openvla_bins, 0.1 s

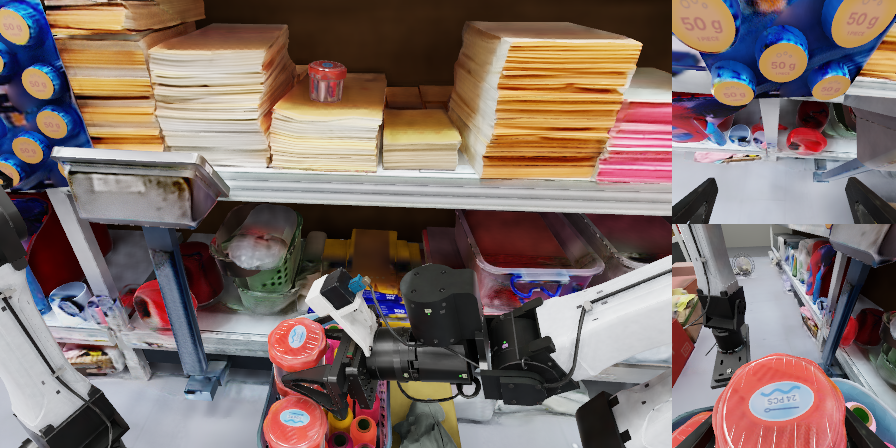R -39 159 490, -92 12 37, 26 -52 81, 81. L -552 -62 611, 9 3 100, 100 -3 -9, 95. Camera 305, -2 -85 -53

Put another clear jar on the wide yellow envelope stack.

128 128 128 128 128 128 216 128 128 128 128 128 128 255
